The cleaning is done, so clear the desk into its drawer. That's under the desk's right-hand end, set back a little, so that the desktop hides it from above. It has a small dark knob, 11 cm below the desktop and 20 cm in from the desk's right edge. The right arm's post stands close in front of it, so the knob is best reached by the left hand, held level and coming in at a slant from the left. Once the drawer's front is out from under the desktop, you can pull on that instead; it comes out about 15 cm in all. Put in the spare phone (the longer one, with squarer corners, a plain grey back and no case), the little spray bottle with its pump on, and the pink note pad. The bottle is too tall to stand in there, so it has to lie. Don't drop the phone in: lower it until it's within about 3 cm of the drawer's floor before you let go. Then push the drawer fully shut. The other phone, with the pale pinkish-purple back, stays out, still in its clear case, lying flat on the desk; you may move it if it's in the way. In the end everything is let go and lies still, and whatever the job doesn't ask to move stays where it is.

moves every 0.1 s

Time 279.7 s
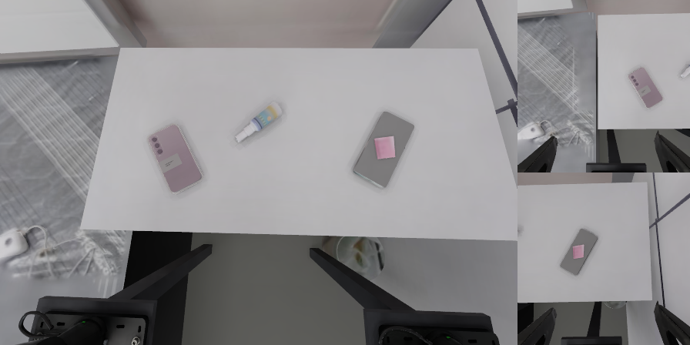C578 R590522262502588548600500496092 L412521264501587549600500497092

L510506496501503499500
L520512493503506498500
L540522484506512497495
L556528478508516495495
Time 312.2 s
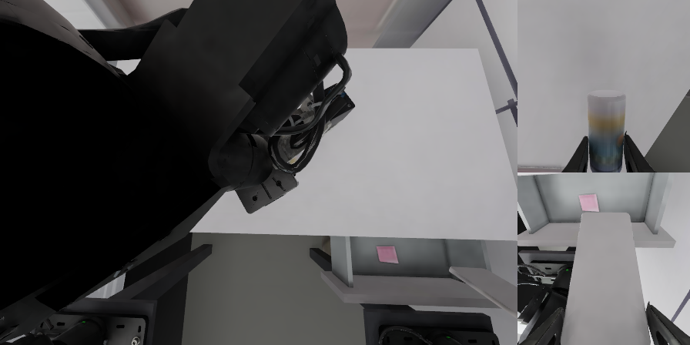C578 R599564210491598481600508496076 L504570269534592520551500414031

R515484506505498491490
R513484507506500491490
R512485507506501492490
R511485508507502492490
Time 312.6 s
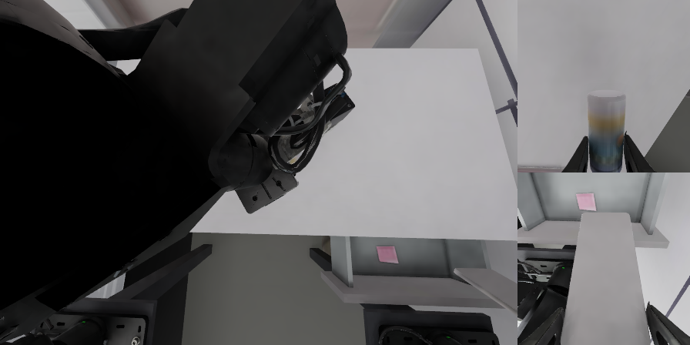C578 R601562210494598482600506498076 L504570269534592520551500414031

R508488506506502493490
R505492504504501495490
R503496502502501497490
R502498502
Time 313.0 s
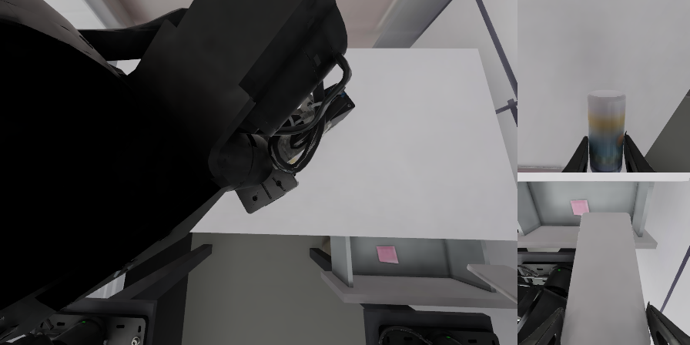C578 R602560211498599485600502498076 L504570269534592520551500414031

hold
hold
hold
hold
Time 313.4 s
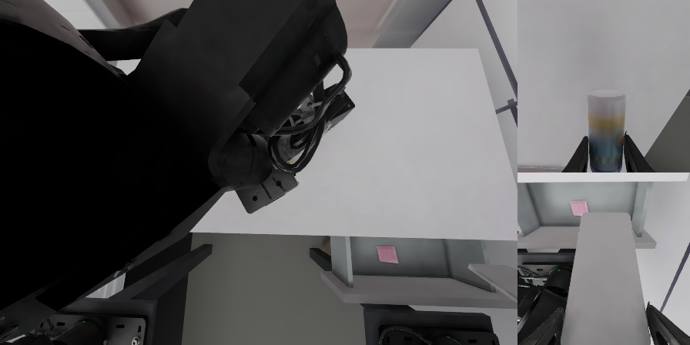C578 R602560211498599485600501498076 L504570269534592520551500414031

R500513500
R500525499
R497547497501500501490
R492562494500500504490
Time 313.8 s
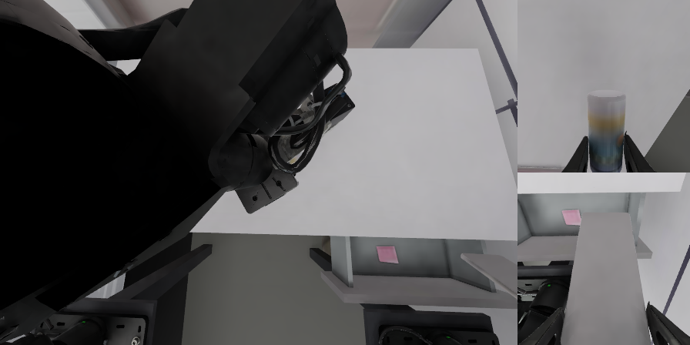C578 R605569213503599490600497497076 L504570269534592520551500414031

R491569500508500504490
R489571507516499505490
R486566515524497505490
R483563520529495507490
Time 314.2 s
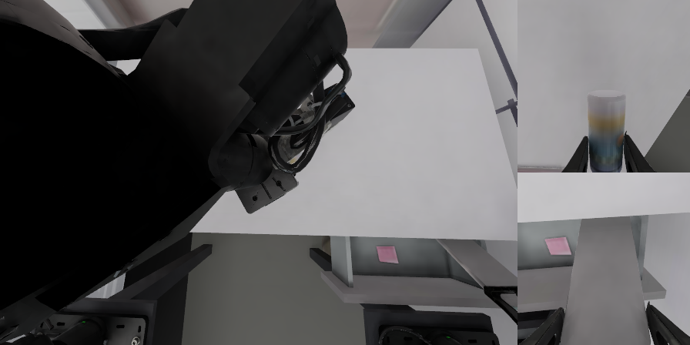C578 R607591218508599510599492492076 L504570269534592520551500414031

R480557524529494508490
R478552526528493509490
R475546526525492510490
R473542524522493511490
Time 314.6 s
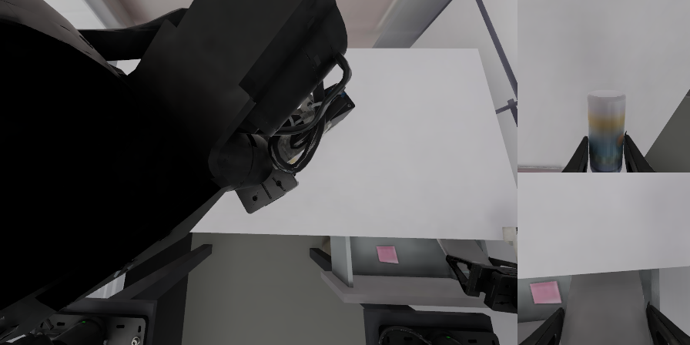C578 R609605226511592537599491493076 L504570269534592520551500414031

R472536518518494511490
R471532513514495511490
R472526505508496511490
R473521500504497511490
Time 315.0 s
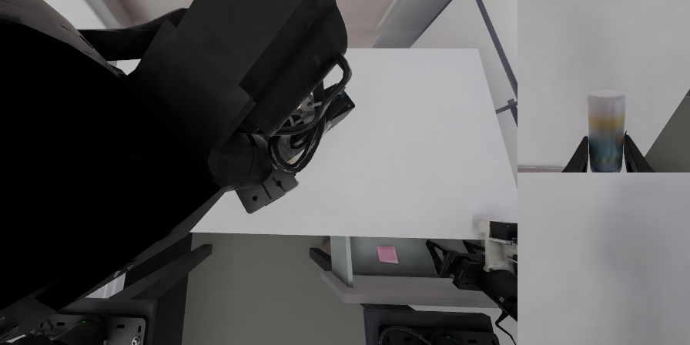C578 R608615233508585552600493495076 L504570269534592520551500414031

R475513497503498510490
R477509495501498508490
R478507493500498507490
R479506493500498507490
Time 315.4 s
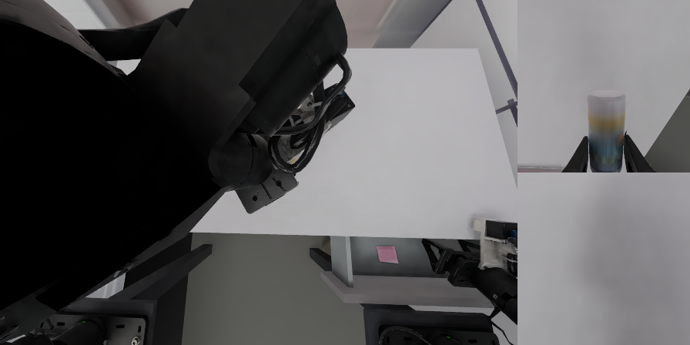C578 R607617234506584554600495495076 L504570269534592520551500414031

R479506493500498507490
R479506493500498507490
R483505494500498505490
R490503496
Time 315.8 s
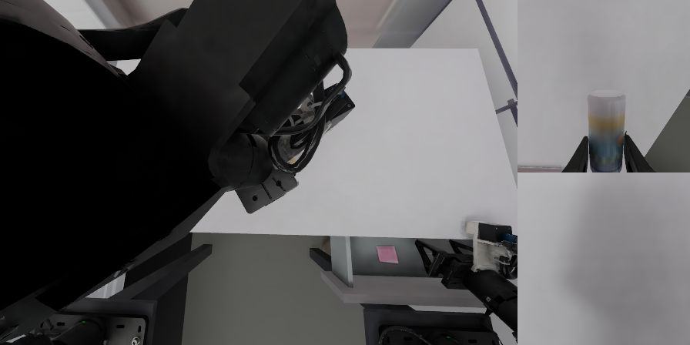C578 R603618233502584555600500497076 L504570269534592520551500414031

R494502498
R497502498
R498501498
R499501498
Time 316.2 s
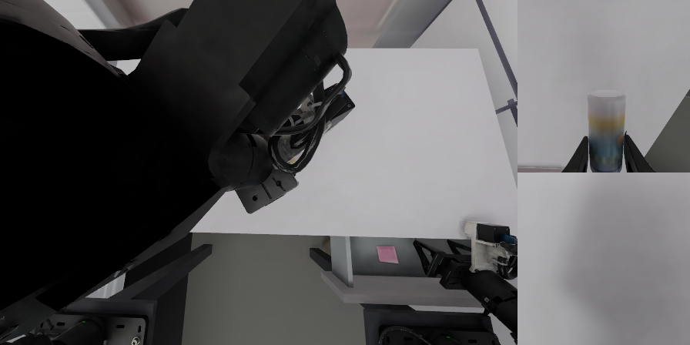C578 R603618232501584555600501497076 L504570269534592520551500414031

R499501498
hold
hold
hold
hold
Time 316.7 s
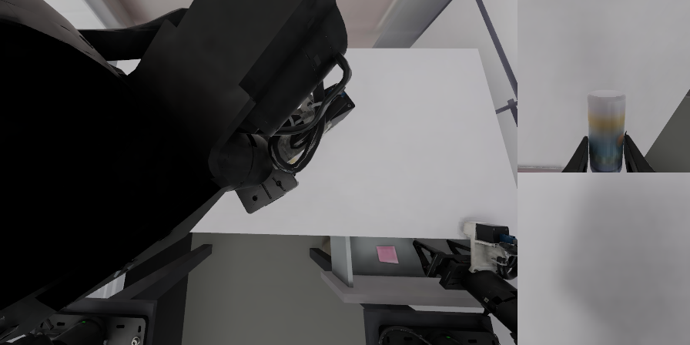C578 R602618232500584555600501498076 L504570269534592520551500414031

R500501499499501500514
R501500500499501500513
R501500499499501500512
R505498502
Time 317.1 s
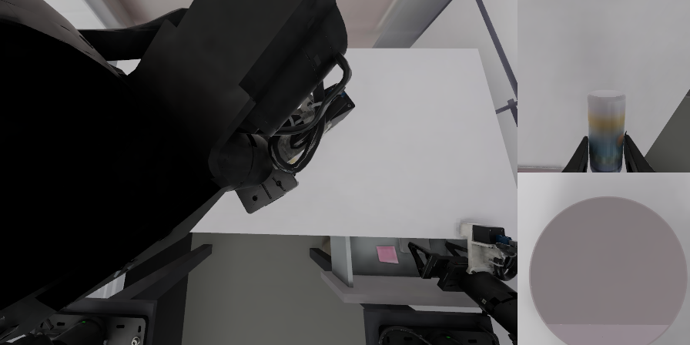C578 R601619231499585553600503498088 L504570269534592520551500414031

R505498503
R504498504
R504498503
R504498503
R504488500496500499500 L509501493500503499490
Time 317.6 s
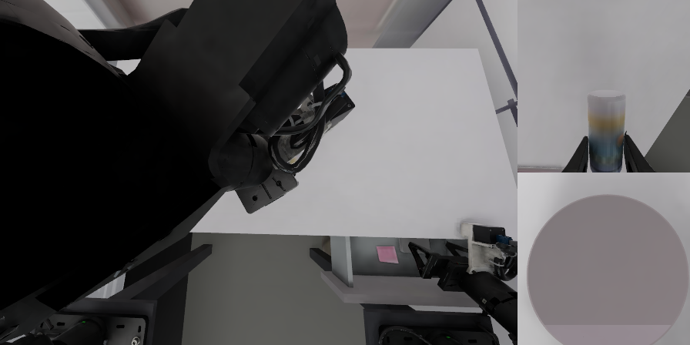C578 R601618230498586552600504497088 L504570269534592520551500414031

R503478498491500499500 L519502486501505499490
R509455499487500496500 L539505471501511498490
R516440501483500494500 L552508461501514497490
R521430506484501491500 L561509455501516496490
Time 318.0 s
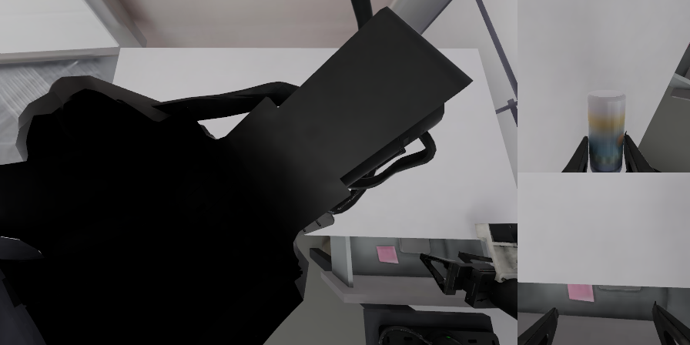C578 R598604227493594534600508499088 L518572258539591516539500408031

R523428509484502491500 L564508453501516496490
R523434520488503493500 L565508454501516497490
R526440531492503494500 L565510455501516497490
R526448542496503496500 L565515456500515498490
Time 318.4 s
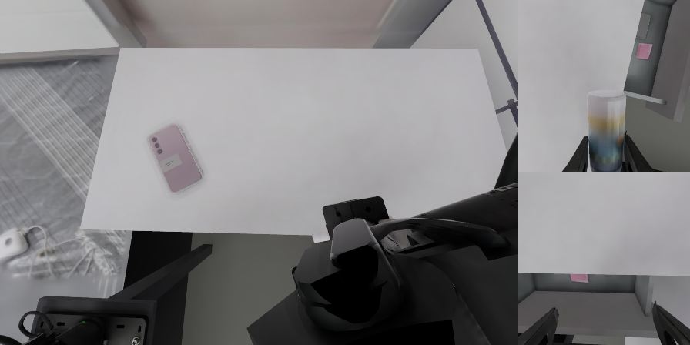C578 R604582235497598522600503499088 L541575241545589508519500402031

R525453547498502497500 L564518456500514499490
R520464540499502498500 L561521458500514500490
R515474531 L556524459500513502490
R507487516 L543520470500510502490
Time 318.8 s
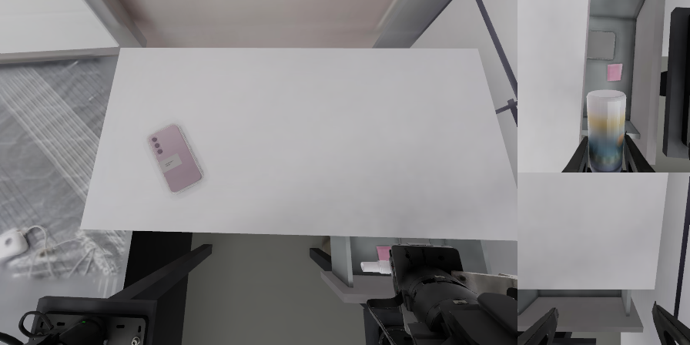C578 R610571247499598521600501497088 L562583226545589501503499400031

R504494509 L532515479500508501490
R502497504 L516506491500504500490
R502497504 L507500499
R501497503
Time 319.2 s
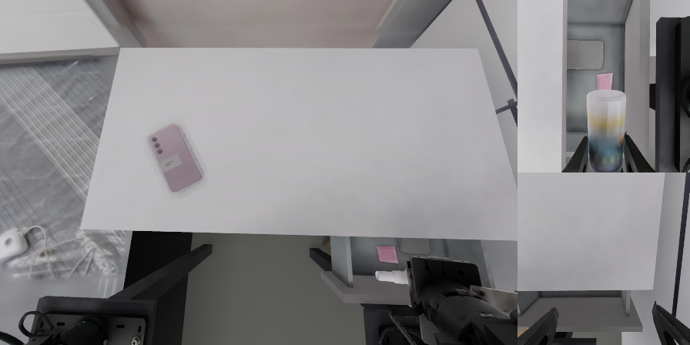C578 R610570247499598520600501496088 L568586222545589499499499400031

R501497503
R501498503
R501499502
hold
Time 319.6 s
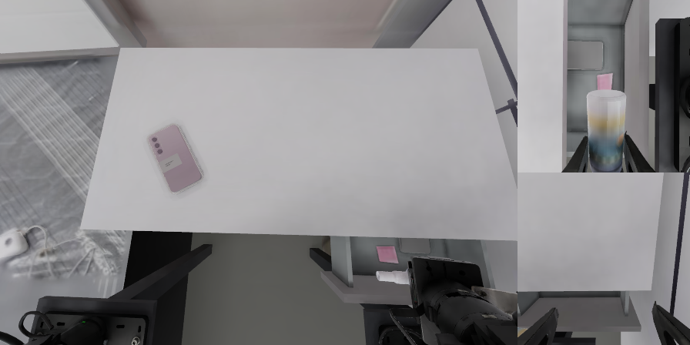C578 R611570248500598520600501497088 L568585222545589499499499400031

hold
L499502501
L499502501
L499502501
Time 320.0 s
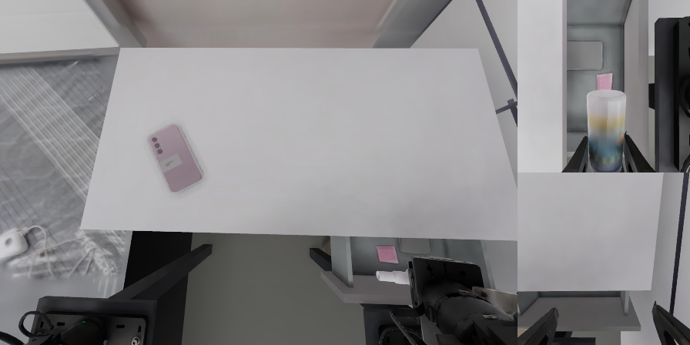C578 R611570248500598520600501497088 L568585222545589499498499400031

L499502501
L499502501
L504512501500500502490
L509522501500500503490
L511538501500500504490
L510547501501500504490
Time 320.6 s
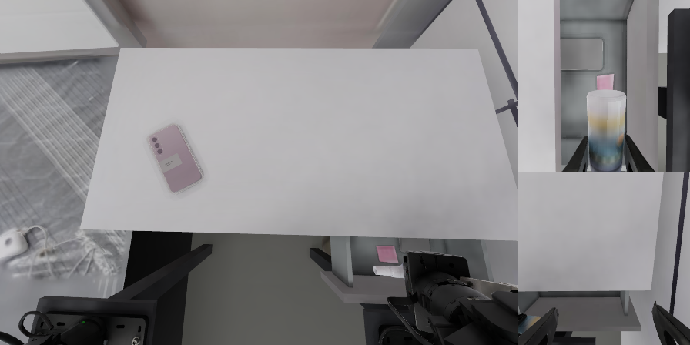C578 R611570248500598520600501497088 L571594223542591498498499400031

L507550501501500503490
L506548501
L504546500502500501490
L498551499501500503490
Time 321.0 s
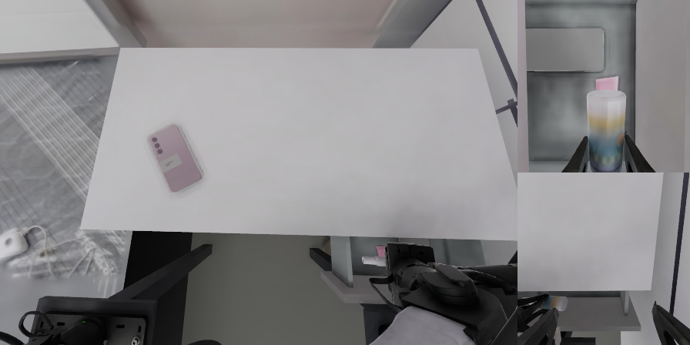C578 R611570248500598520600501497088 L574609224542591498498499400031

L495554499501500504490
L493554499501500505490
L494541499501500504490
L496528500
